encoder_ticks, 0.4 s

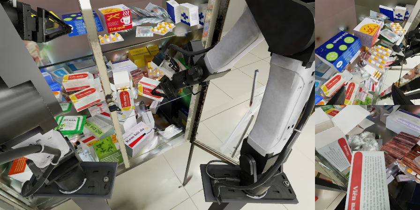R joints 23 102 43 13 -37 -30, 329 20 68, 29 78 -56, 94 -35 -1, 47. L joints 45 62 73 -80 63 65, 233 251 329, 74 -51 -43, -56 -83 3, 65. Camera -186 2 482, 72 2 -70, 2 -100 0
2307,3206,2541,2197,1631,1703,47,2555,2756,2881,1133,2760,2788,65

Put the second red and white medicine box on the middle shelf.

2289,3221,2521,2213,1615,1682,45,2555,2756,2881,1133,2760,2788,65
